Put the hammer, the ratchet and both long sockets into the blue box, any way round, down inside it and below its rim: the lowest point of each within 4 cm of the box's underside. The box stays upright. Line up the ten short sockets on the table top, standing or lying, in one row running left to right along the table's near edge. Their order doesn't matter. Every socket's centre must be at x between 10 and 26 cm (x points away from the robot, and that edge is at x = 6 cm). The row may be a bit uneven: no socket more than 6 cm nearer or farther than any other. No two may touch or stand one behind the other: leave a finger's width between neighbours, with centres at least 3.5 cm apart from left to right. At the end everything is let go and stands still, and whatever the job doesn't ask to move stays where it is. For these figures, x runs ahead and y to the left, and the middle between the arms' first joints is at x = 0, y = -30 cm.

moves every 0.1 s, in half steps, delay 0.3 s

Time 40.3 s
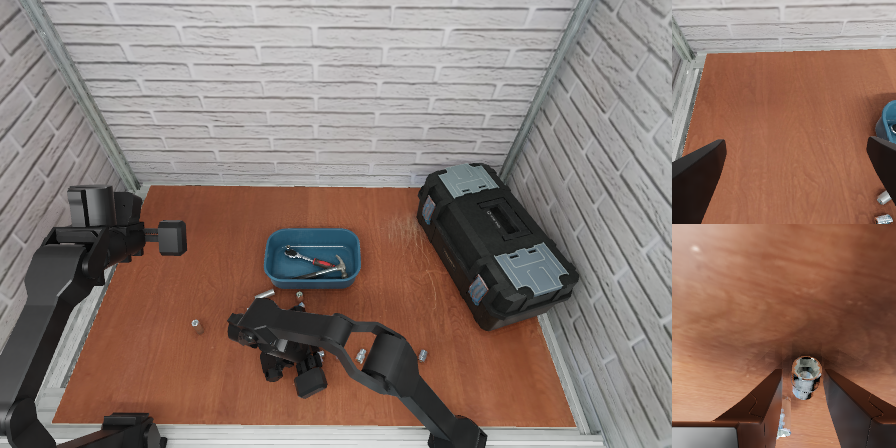C551 R493718330544589513470501595025 L409652371500565576600500499087

R503466499 L508536482496500500500
R537448508513516510500 L515570463484500500481
R572440515524534519500 L518592450475500499481
R596440522536558533510 L523610442465500500470
R598446523543572542510 L525618438460500502487
R597452520542578546512 L524618435458500501471
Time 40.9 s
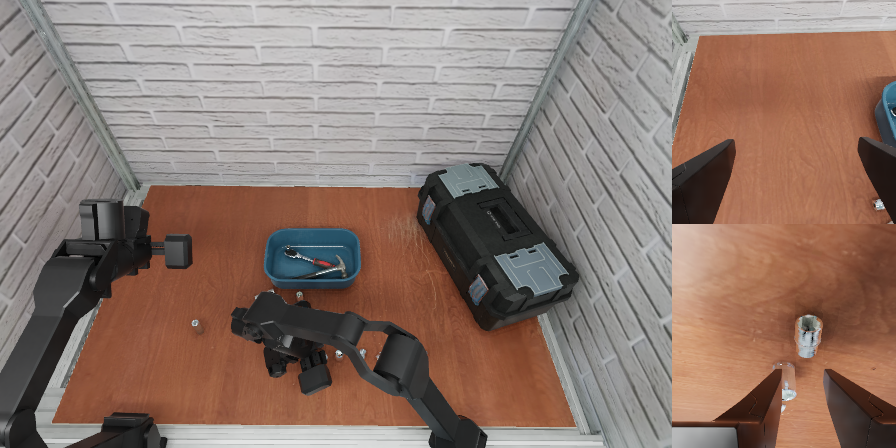C551 R498711331542590515476495597025 L411661366501570572600500499067

R588456520540580550505 L524618435458500501493
R584460519537580552510 L522608443465500500492
R585460518531580553506 L521598449474500501508
R591460519527578556506 L514570462484500500500
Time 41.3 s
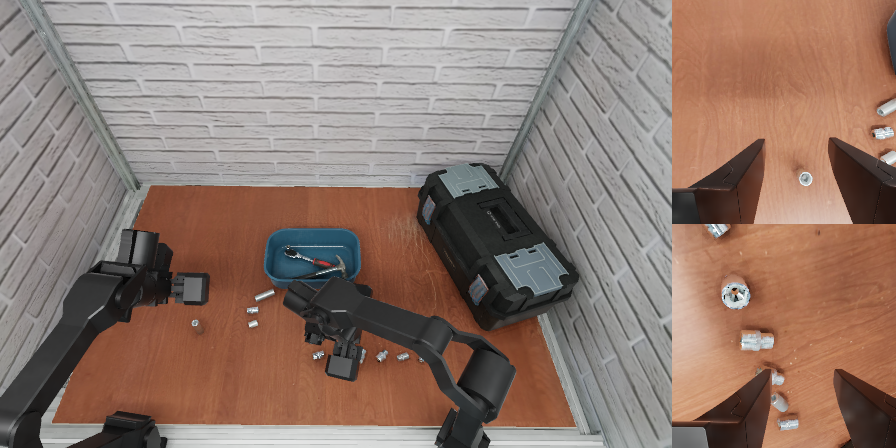C551 R517700335526593525529468590039 L416684353501586550600500498030

R594458521524578558500 L511548474491500499500
R599456521518570555500 L503522488
R603454522514564550500 L502508497
R580466515509542536500
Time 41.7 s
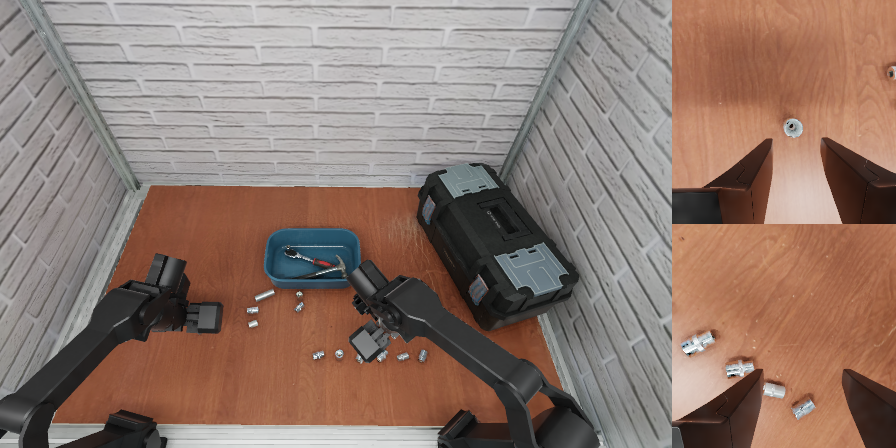C551 R535693338508593536582473551048 L420700343500593536600500499029

R557476510506524522500
R525488505502508508500
R508494502
hold
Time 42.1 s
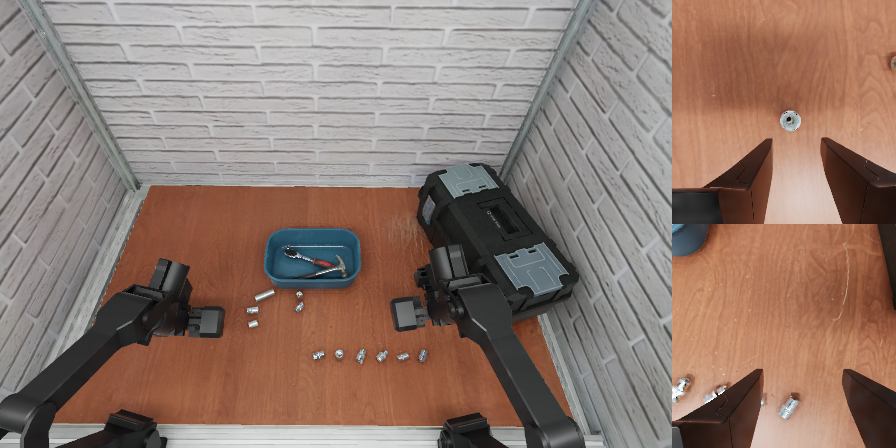C551 R550686341496590543599498515048 L420702342501594535600500498029

hold
hold
L499516506
L497534512
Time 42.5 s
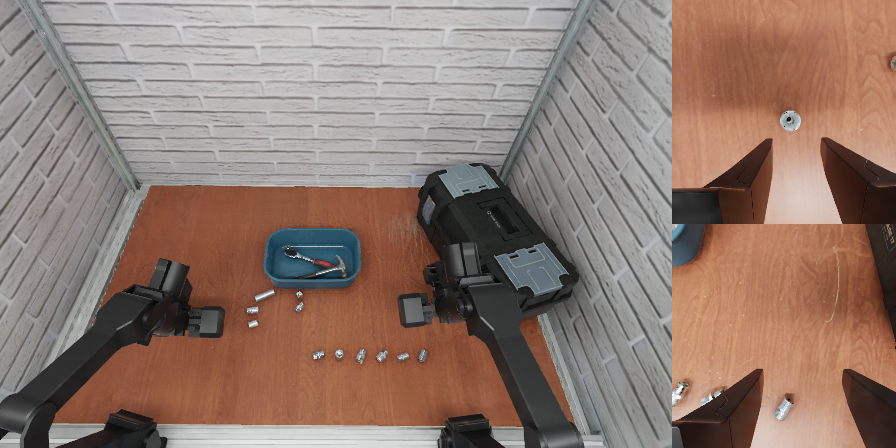C551 R553685342494590544599501512048 L420702342501594535600500498029

L498544515
L500544516
L499536513
L501526510
L500518507
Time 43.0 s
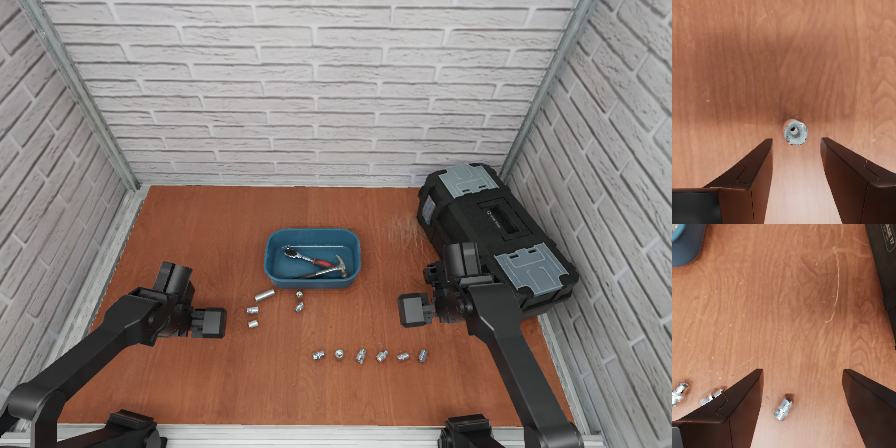C551 R553684342494590544599501512048 L420708344500594535600500499029

L501514505
L501508503499500502471
L499504502499500502471
L500502500500500500485
